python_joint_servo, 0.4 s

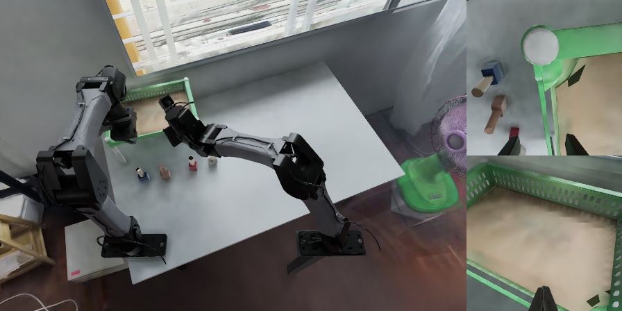R joints 59 123 100 -8 18 10, 359 191 174, 68 53 -51, 62 -78 1, 0. L joints 1 95 87 -77 1 -97, 316 319 169, 8 0 -100, 99 15 7, 42. Camera -175 -8 937, 47 0 -88, -2 -100 -1
right.servo_j([1.033, 2.154, 1.749, -0.146, 0.318, 0.171])
right.gripper.move(0.000)
left.servo_j([0.021, 1.663, 1.519, -1.341, 0.012, -1.698])
left.gripper.move(0.042)

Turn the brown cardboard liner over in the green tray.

left.servo_j([0.029, 1.656, 1.407, -1.227, 0.008, -1.698])
left.gripper.move(0.036)
